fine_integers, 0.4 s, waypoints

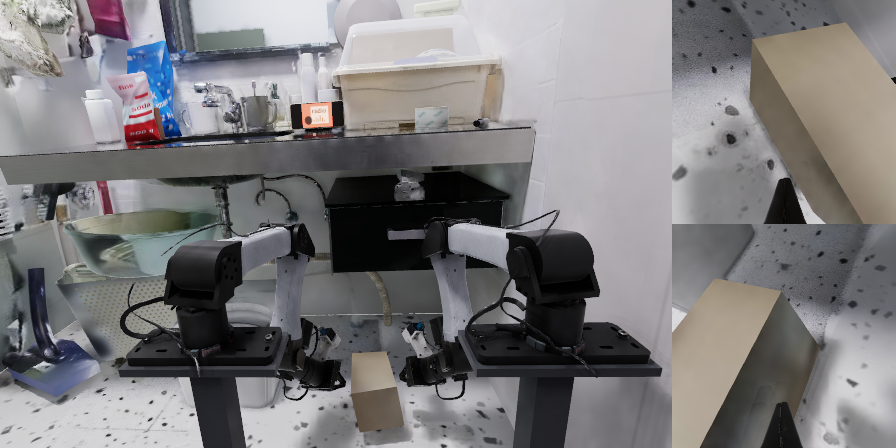R 353 -82 130, 51 59 -63, 46 -80 -37, 0. L 335 77 125, 42 -61 -67, -48 -78 40, 0. Camera -406 6 760, 96 8 -27, 7 -100 -6
35315,-8231,13038,-23948,-4268,-9061,0,33493,7656,12502,24045,-4751,7825,0

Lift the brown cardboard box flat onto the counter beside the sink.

32050,-7207,13013,-22933,-4784,-8301,0,31686,7019,13368,22960,-4851,8021,0
